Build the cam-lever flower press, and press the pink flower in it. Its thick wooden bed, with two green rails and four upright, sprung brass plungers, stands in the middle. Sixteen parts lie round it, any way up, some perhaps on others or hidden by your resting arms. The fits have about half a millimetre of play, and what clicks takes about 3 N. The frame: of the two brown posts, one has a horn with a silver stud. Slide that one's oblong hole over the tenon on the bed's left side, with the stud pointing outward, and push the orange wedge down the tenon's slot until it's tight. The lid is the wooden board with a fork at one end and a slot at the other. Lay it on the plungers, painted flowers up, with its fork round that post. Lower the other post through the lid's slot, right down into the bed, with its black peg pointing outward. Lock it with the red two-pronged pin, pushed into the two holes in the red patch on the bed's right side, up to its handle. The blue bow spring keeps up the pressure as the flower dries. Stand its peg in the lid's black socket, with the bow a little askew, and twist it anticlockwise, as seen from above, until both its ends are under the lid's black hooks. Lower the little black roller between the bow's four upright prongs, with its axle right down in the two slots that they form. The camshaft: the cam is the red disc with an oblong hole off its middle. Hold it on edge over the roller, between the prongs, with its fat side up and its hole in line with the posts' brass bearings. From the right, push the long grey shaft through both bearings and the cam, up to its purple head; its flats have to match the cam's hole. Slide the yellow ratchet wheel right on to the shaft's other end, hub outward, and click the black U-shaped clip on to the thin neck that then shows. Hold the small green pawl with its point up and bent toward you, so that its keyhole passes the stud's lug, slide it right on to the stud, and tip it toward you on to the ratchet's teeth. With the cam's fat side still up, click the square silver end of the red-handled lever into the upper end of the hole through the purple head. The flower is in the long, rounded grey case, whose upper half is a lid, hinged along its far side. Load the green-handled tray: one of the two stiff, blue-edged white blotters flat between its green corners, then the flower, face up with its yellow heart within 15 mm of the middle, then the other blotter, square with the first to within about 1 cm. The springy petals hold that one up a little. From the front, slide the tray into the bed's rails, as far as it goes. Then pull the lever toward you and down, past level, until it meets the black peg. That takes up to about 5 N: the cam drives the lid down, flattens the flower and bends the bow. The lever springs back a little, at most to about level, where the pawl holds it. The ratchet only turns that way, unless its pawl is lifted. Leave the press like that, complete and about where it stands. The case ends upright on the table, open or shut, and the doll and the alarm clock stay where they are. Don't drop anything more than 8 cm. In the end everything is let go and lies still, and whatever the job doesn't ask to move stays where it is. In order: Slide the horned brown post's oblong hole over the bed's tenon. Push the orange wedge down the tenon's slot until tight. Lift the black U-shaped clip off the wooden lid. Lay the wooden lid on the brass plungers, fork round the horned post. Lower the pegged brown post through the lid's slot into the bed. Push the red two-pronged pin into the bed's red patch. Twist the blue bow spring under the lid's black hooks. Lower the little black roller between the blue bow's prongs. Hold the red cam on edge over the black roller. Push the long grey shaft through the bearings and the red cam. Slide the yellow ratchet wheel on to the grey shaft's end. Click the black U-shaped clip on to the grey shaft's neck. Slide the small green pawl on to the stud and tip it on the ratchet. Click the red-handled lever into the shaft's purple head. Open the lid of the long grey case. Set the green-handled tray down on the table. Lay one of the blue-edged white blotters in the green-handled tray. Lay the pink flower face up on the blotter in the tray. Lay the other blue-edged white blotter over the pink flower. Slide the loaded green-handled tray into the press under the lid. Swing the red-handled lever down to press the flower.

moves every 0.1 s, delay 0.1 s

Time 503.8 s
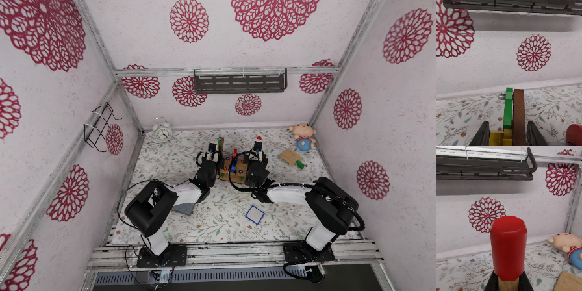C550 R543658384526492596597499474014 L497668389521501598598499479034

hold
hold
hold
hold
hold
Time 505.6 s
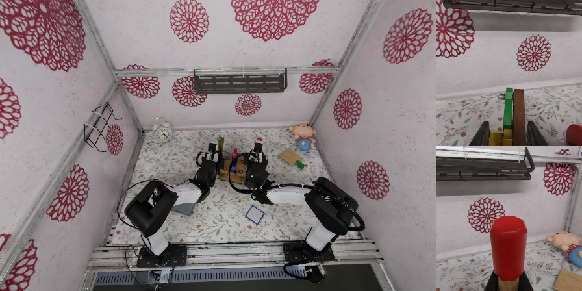C550 R543658382527491596596500473014 L497668389521501598598499479034

R499508495
R499508495
R499508495
R498507496
R499507497
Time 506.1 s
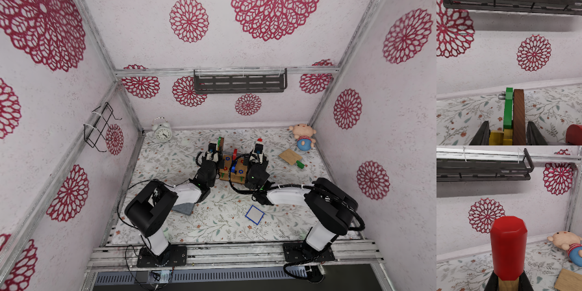C550 R543658381527490596596502473014 L497668389521501598598499479034

R499507499498499498490
R500506500498499498490
R500506500498500498490
R500506500498500498490
R500506500498500498490
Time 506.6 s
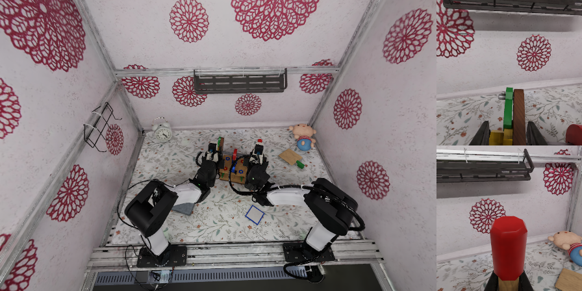C550 R543658381526490596596502474014 L497668389521501598598499479034

R500506500498500498490
R500505500498500498490
R501504504496500499490
R502504506495500499490
R503504507495500499490
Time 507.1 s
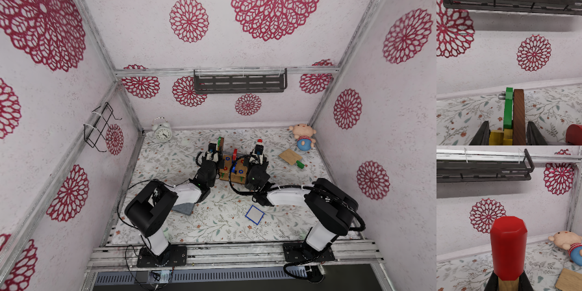C550 R543660381526493596597498474014 L497668389521501598598499479034

R503496509497500502490
R503488509499500506490
R504485511498500506490
R504485511498500507490
R503485509499500506490
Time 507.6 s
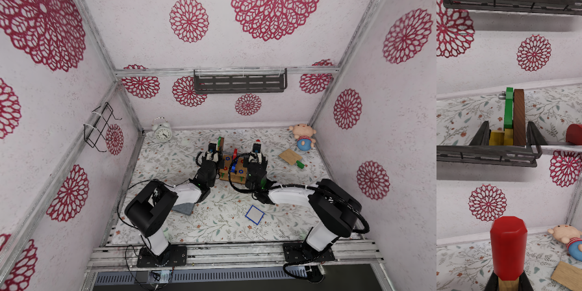C550 R543663383524501597597494476014 L497668389521501598598499479034

R503485507501500506490
R503485505503500506490
R502485505504501505490
R502484505504501505490
R502484505504501505490
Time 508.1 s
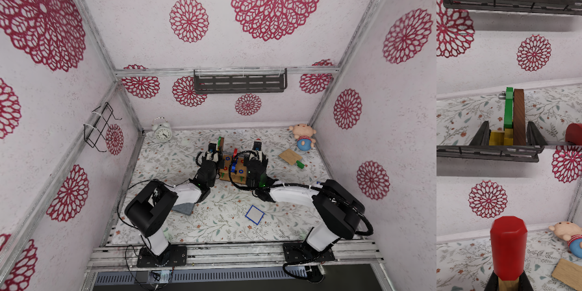C550 R543663384524503597597495476014 L497668389521501598598499479034

R502485504504501505490
R502485503504501505490
R501486502504501504490
R501486501504501504490
R501486501504501504490
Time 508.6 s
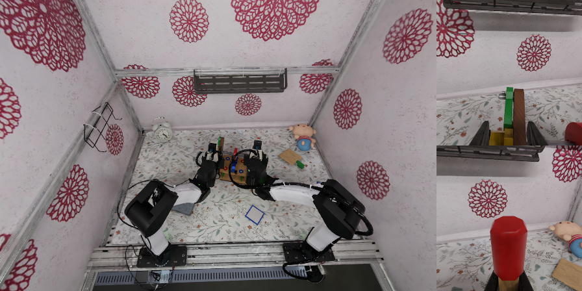C550 R543663384524504597597495476014 L497668389521501598598499479034

R501487501504501504490
R501488501504501504490
R501488500504500504490
R501489500504500504490
R500490498504500504490
R498492496504500503490
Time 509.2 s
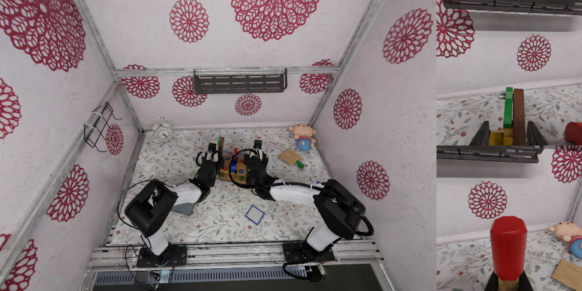C550 R544661384524503597597497476014 L497668389521501598598499479034

R498497495503500502490
R497501495
R496504494
R496512493497499497490
R496519494494499494490
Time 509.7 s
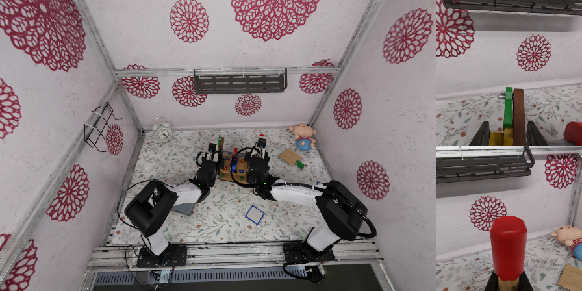C550 R545654384527496596596507474014 L497668389521501598598499479034

R496523495493499493490
R495524496493498493490
R494524496493498493490
R494524496493498492490
R494525496492498492490
